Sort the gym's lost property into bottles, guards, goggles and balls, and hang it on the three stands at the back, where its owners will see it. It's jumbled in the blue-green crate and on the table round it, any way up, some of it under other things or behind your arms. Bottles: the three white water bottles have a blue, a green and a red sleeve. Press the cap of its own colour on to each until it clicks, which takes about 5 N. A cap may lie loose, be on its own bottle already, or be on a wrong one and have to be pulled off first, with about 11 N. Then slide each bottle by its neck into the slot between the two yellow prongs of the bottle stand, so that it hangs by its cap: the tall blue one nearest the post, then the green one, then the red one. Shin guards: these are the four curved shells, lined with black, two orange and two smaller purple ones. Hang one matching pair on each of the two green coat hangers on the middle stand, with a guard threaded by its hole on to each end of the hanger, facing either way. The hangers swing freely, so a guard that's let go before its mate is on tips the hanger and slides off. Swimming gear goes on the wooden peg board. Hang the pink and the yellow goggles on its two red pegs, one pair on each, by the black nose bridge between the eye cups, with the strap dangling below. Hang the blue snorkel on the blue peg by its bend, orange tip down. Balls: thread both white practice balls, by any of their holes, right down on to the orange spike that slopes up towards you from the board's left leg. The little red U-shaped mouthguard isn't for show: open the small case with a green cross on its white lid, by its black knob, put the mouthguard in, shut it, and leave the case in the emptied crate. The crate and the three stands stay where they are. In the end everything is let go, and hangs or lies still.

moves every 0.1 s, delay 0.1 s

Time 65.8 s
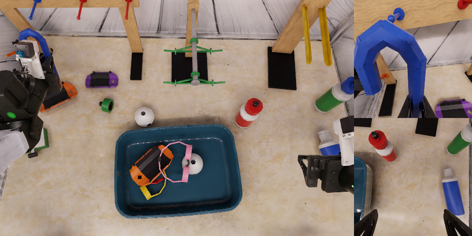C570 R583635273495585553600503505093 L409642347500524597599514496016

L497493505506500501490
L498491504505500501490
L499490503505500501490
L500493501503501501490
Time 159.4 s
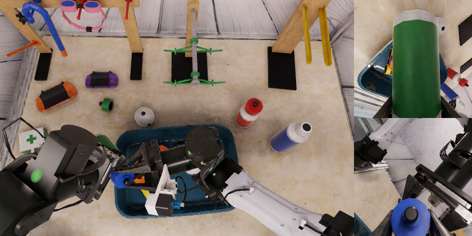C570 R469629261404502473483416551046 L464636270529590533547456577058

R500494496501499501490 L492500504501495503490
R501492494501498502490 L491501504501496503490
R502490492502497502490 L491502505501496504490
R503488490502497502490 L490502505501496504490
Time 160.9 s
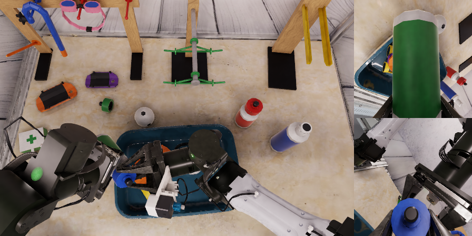C570 R470629262403503477485416553046 L465637270532589532545456577058

R508479480504491505490 L479507509502494509490
R506482484504493504490 L484505506502496508490
R501497494
R497510503497501497490 L506496498
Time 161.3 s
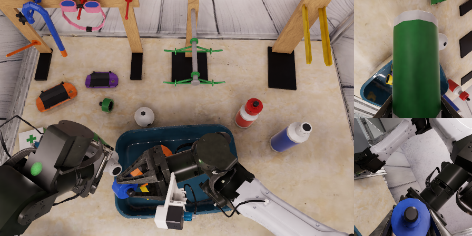C570 R473621255405499468486412545046 L458639273520591536544459580058

R496513507497503497490 L507496498500502497490
R496512507497503497490 L507496497500502497490
R497512506497503497490 L506496498500502497490
R497509505497502497490 L506496498500501497490
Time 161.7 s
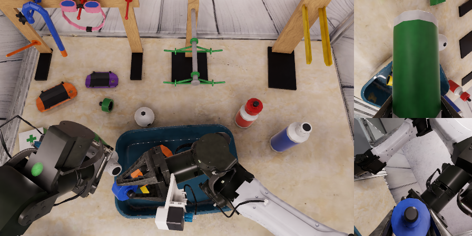C570 R473622255406499467485412546046 L458639273520591536545459579058

R498506504498502498490 L504496499
R499503503 L503496500
R499500502 L502496500
L501497501
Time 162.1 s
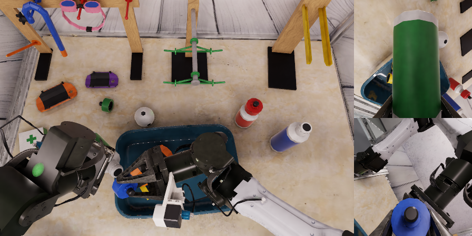C570 R472624256405501469484414548046 L459639272521591535545459579058

L500497501
L500497501
L500497501
L500497501
hold
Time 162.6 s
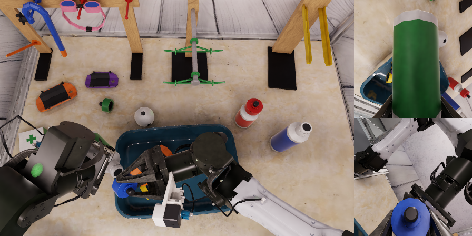C570 R472624256405501469484414548046 L459639272522591535545458579058

hold
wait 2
R514496507499502500490 L499501503498498496490
R527494513498504499490 L498501505495497492490
R537492516497505499490 L499501506493496490490
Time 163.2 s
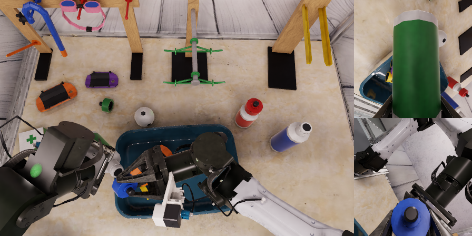C570 R473624257405501470484414549046 L460638273523591535543458580058

R542488520495509498490 L498502508492495487490
R541485519493510498490 L500504508490495486490
R535488515491510497490 L500506507490496486490
R534491518488512496490 L499506507489495484490
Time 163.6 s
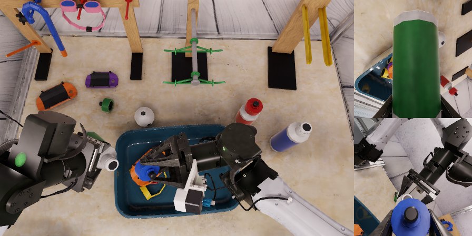C570 R485621265402501481489417554046 L457638275531590531532459585058

R534493521486514496490 L497504507488495481490
R525495515489511497490 L499504506491496485490
R525496516488513497490 L499505505490497484490
R526496518487516496490 L498505505489497482490
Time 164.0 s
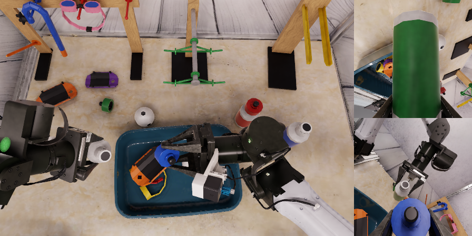C570 R494619272400503494494423563046 L454638278541587527519463591058

R532496522485519496490 L495507508487496478490
R536494526484522497490 L493508510487495477490
R537497524483522498490 L498507510487497476490
R537500523482522498490 L500506511488498475490
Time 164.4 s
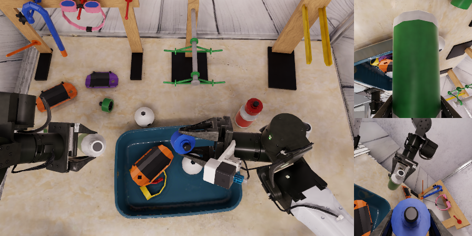C570 R503616279401505512505431572046 L450640282553582522504471596058

R538501521482522499490 L500506514488497474490
R538501519483522499490 L499506515488497473490
R539502516483522500490 L498509517489496472490
R540502515483522500490 L497511519490495472490
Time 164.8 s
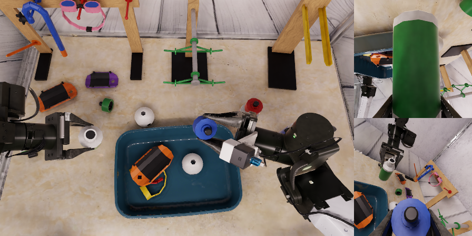C570 R515615286406510533522443579046 L447643288568571518492484598058

R541504512484522501490 L497520518491495473490
R541504511484522501490 L497527517493495475490
R530504506488516502490 L500522511495497480490
R531504504488516502490 L503525503496499484490
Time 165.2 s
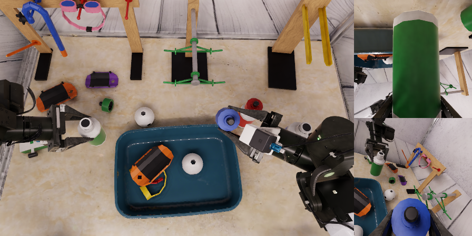C570 R527616291415515551540455580046 L443650295579559518482494598058

R534505504488518502490 L506527498498500488490
R541504503487521503490 L506527495498501490490
R543504502487523504490 L506526494497501491490
R543506499487523504490 L505519496497501492490
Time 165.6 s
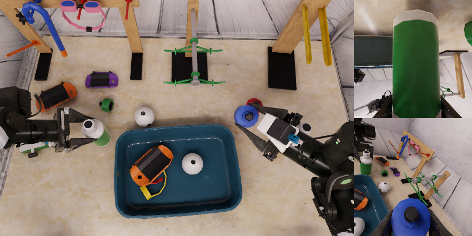C570 R537616292426520564555465575046 L444657297582554518481496598058

R543508498487523504490 L505515495497500492490
R544509496487523505490 L505512493497500493490
R544509494487524505490 L505512492496500493490
R543510491488524506490 L505510492495500492490
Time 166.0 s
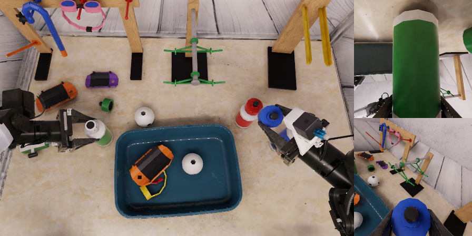C570 R551617292442526577573476564046 L444661297582554519481494598058

R542511489488524506490 L505508492495500492490
R542512487489524506490 L505508491494500492490
R542512486489524506490 L506507490494500492490
R541514484489524507490 L505507490494500492490
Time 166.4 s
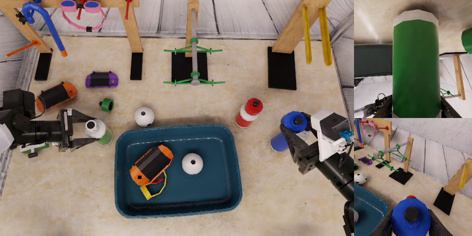C570 R564619289461533586588486546046 L444661298582554519481493598058

R540515482490524507490 L506507490494500492490
R538519479491524507490 L505506491495500493490
R534520479492522506490 L503504493496500496490
R526516483494517505490 L502503495497501498490
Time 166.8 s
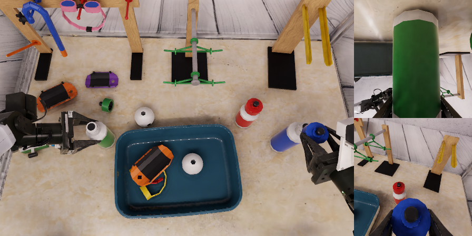C570 R576623284480539590597495524046 L445662296585549518481497598058

R517517489496512504490 L501503497
R511518493498508502490 L500503497
R508519495499505502490 L500503497
R507513496501504501490 L500503498
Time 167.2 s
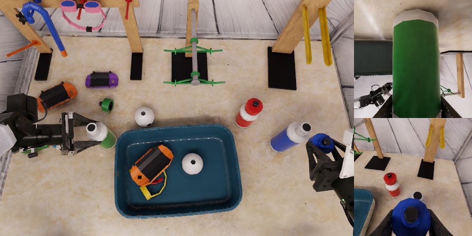C570 R580630280489545589599501512046 L445662296586547517481498598058

R506507498503504500490 L500503498498500502490
R505503499504503499490 L499503498498500502490
R505500500505503499490 L499503499498499502490
R505499501505502499490 L499503499
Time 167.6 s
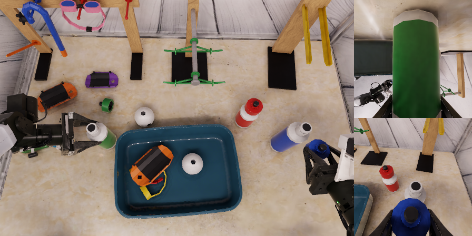C570 R582635278491548587600503508046 L445662296586547517482498598058

R505500501505502499490 L499503499
R505498501505502499490 L498503499
R504495502506502499490 L498503499
R503492502506501498490 L499502499
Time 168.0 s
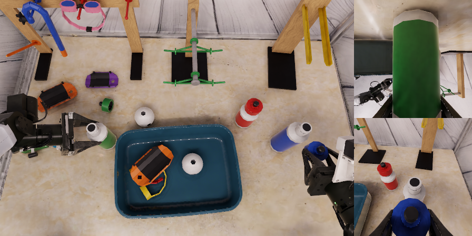C570 R582638277492549587600503507046 L445662296586547517481498598058

R503491502506501498490 L499502499
R503492502506501498490 L499502499
R503492502506501498490 L499502499
R502493502505501499490 L499502499
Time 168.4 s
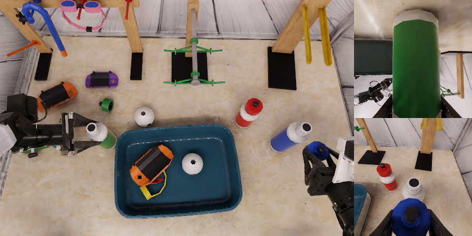C570 R583637278493547588600502507046 L445662296586547517481499598058

R502495502503500499490 L499502499
R501498502 L499502499
L499502499
L499502499
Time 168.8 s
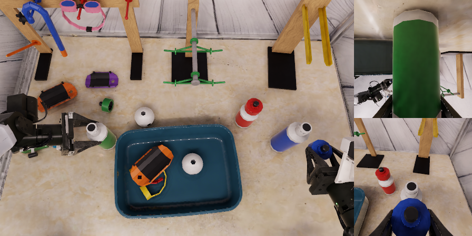C570 R583635278495544590600501506046 L445662296586547517481499598058

L499502499
L499502499
L499502499
hold
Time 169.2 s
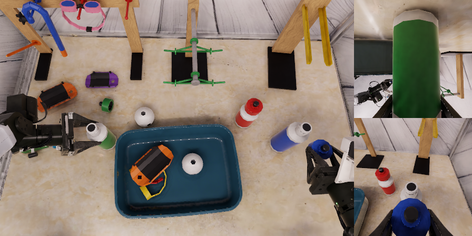C570 R583635278495543590600501506046 L445662296586548518481499598058

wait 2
R497498511 L499502500500501501520
R496496522501499501490 L500502500500501501520
R497492532 L492495499500500500529
R500485538504501501490 L487481502504500494514
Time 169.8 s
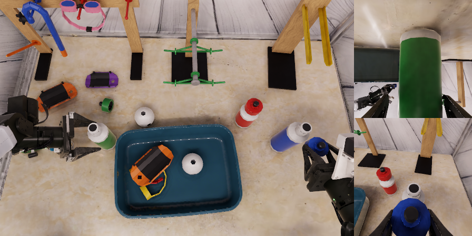C570 R582638281492546589600502508046 L443666294582555515481502598079

R502484537507502500490 L479472502506500493507
R503487535509503499490 L473466503507501493500
R503491525508503499490 L472464501507502493500
R503496518507503499490 L473464499507502492500
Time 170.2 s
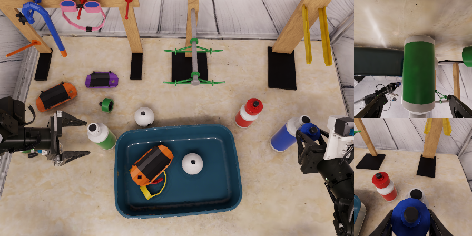C570 R581640291490546588600503509046 L435662292581556515479503598089

R504496510505503500490 L473467499506505496500
R503497506503502500490 L473469501506508500500
R502496505502502500490 L485477508507512506500
R502497504 L497487512507514509500
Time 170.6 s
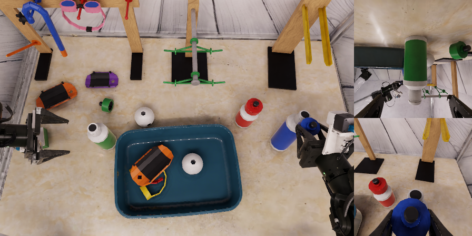C570 R582640293491543590600502509046 L424657292580559512484501599089

R502498503 L507495517507514512500
R502498503 L511499523508513514500
R501499502 L510500530510512515494
L507500536512510516494
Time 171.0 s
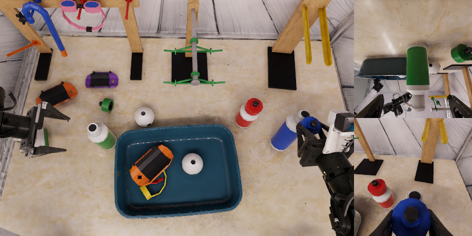C570 R582639294492542590600502508046 L425658294569572501501498600088

L506499543513508516490
L507498546514507517493
L510495549516506517490
L511492551517505516493
